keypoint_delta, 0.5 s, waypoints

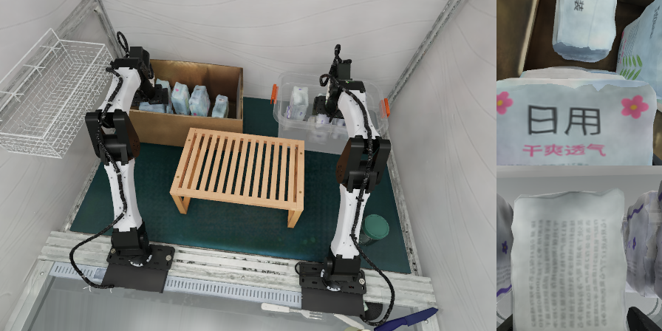R 316 728 700, 8 87 48, 99 -1 -16, 74. L -341 738 739, -4 93 35, 99 0 11, 91. Camera 879, 2 85 53, 100 -3 0

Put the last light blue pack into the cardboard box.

R498452485495496506505496506 L503448486502496513494496511
